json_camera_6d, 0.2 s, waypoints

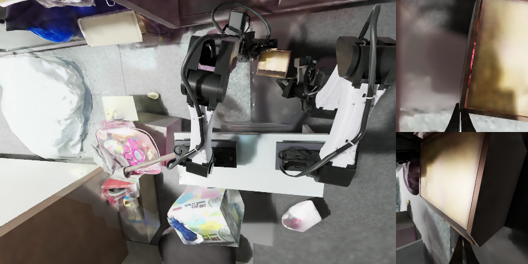R 326 -203 810, -49 -52 70, 87 -21 45, 0. L 234 -328 801, 70 -21 68, 4 96 26, 0. Camera 958, -28 28 -92
{"right": {"position": [0.326, -0.203, 0.810], "rotation": [0.087, -0.829, -0.552, 0.866, -0.211, 0.454], "gripper": 0.000}, "left": {"position": [0.234, -0.328, 0.801], "rotation": [0.712, 0.155, -0.685, 0.041, 0.965, 0.261], "gripper": 0.000}}

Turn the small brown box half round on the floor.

{"right": {"position": [0.327, -0.201, 0.819], "rotation": [0.103, -0.841, -0.532, 0.868, -0.185, 0.461], "gripper": 0.000}, "left": {"position": [0.245, -0.337, 0.790], "rotation": [0.677, 0.185, -0.713, 0.048, 0.955, 0.293], "gripper": 0.000}}
